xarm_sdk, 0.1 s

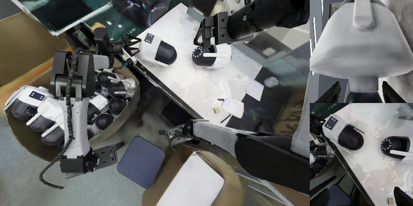R 273 -276 312, 48 -1 -88, 0 -100 2, 93. L 508 -102 70, 3 -100 -2, 0 2 -100, 65. Camera 56 -6 558, 23 -18 -96, -26 -96 12
right.set_servo_cartesian([273.0, -276.2, 311.9, 178.9, -28.7, 0.6])
right.set_gripper_position(850)
left.set_servo_cartesian([508.4, -102.5, 70.1, -90.9, 0.3, -178.1])
left.set_gripper_position(590)

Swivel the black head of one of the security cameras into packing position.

left.set_servo_cartesian([508.3, -106.8, 69.0, -91.1, -0.6, -177.9])
left.set_gripper_position(586)
